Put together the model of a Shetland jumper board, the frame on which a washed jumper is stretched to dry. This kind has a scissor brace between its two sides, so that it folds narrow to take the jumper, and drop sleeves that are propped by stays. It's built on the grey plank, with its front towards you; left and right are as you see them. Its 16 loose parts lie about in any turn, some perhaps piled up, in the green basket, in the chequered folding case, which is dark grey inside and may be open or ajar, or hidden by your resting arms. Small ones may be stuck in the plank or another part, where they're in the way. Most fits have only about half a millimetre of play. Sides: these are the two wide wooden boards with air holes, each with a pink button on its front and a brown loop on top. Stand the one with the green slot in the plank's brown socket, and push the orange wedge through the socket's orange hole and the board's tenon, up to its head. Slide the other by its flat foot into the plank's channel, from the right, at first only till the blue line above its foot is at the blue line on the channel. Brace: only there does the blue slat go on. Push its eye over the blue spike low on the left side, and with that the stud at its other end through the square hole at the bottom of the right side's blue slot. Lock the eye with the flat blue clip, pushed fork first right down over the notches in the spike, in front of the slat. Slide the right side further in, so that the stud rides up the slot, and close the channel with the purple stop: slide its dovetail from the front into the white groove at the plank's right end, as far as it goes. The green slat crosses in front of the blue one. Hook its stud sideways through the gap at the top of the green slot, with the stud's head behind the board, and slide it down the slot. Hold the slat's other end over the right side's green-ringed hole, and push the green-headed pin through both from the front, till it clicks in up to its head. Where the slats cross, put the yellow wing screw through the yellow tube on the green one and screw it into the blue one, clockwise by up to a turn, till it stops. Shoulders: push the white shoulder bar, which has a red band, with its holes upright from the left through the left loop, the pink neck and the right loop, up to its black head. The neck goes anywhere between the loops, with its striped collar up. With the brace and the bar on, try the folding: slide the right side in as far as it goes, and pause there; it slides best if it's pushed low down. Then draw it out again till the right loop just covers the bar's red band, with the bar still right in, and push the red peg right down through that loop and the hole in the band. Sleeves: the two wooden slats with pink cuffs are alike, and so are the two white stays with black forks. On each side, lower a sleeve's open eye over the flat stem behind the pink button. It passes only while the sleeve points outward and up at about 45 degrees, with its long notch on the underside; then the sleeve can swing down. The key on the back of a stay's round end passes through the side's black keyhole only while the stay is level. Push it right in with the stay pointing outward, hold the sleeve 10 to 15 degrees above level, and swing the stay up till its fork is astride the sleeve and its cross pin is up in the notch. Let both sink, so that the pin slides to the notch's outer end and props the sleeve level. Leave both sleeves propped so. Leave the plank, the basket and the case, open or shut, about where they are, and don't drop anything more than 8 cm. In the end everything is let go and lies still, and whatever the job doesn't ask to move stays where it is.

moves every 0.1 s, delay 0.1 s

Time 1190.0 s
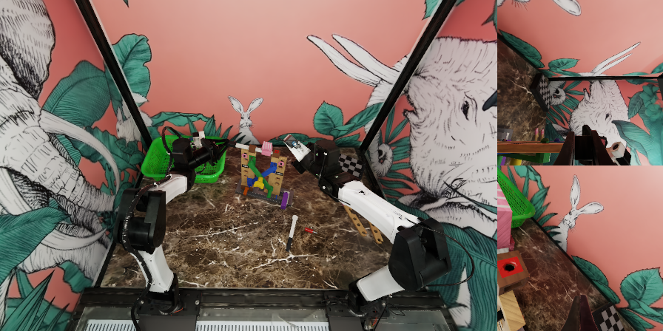C550 R542649397464529589571447546000 L481649404578502562503400499016

L502501498
L503501498
L502501498
L502501498
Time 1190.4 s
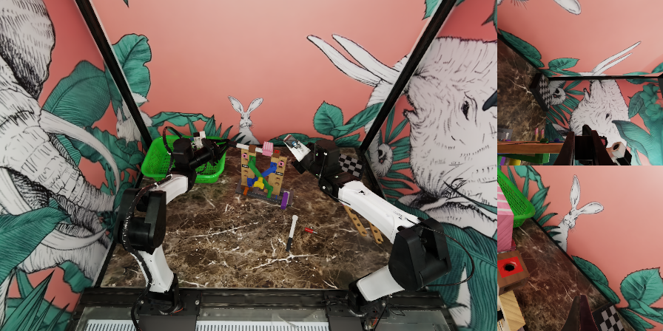C550 R542649397464529589571447546000 L482649403578502562503400499016

L501501498
hold
hold
hold
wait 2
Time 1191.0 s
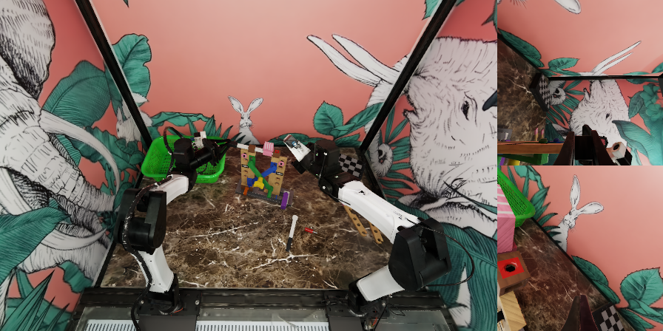C550 R542649397464529589571447546000 L483649403578502563503400499016

hold
hold
hold
hold
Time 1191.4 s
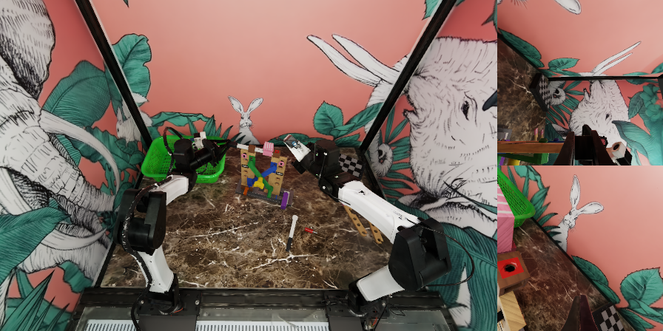C550 R542650397464529589571447546000 L483649403578502563503400499016

L499500501
L497501501
L499500501
L501500500
L503501499
L503501499500500499500
L504500499
L504500499
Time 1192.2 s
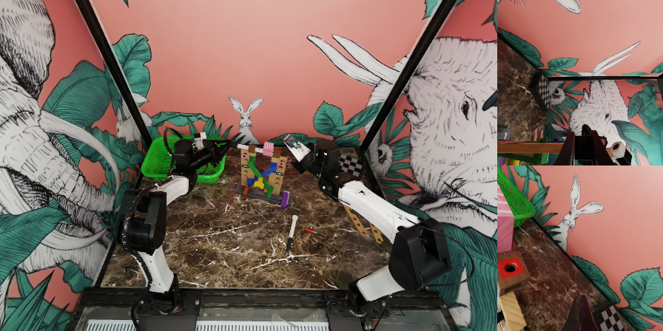C550 R542650397464530589571447546000 L483649403578501563502400499016

L505500499
L505500499
L506500499
L506500498
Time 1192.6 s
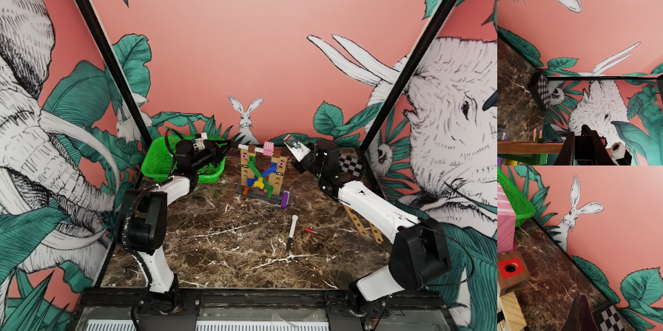C550 R542650397464530589571447546000 L484650402578501563501400500016

L505499499
L504499499
L504500499
L503500499
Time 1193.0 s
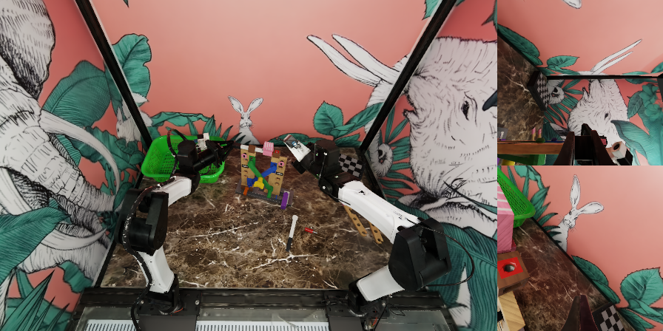C550 R542650397464530589571447546000 L486650402578501563501400500016

hold
hold
hold
hold
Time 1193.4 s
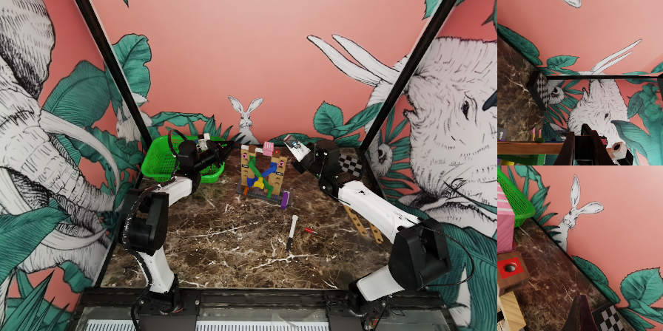C550 R542650397464530589571447546000 L486650402578501563501400500016

L499499500501499500500
L497499501
L500499500
L503499499
L504499499
L504499499
